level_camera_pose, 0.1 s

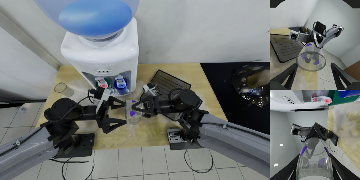R 11 344 74, -100 3 -7, 3 100 -4, 67. L -35 345 61, 100 3 4, 5 -53 -85, 91. Camera 563, 3 91 42, 100 -3 0
R503586268400503493503600496067 L491586265600503504505447415091

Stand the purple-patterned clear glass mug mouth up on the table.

R500585269400501495501600498045 L495584268600502507507449414092
